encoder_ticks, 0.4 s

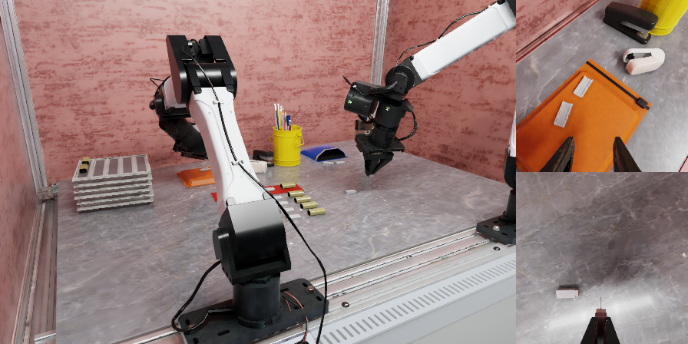R joints 33 93 58 -41 13 48, 294 -161 63, 33 -8 -94, -27 -96 -1, 9. L joints -2 137 109 -27 36 38, 569 172 70, 42 -62 -66, -81 -59 3, 37. Camera -370 485 360, 85 -42 -32, -44 -90 0
2428,3103,2703,1581,2201,2590,9,2026,3602,3286,1741,2463,2480,37

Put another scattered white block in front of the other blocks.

2425,3098,2710,1563,2200,2587,3,2031,3623,3327,1767,2439,2450,38
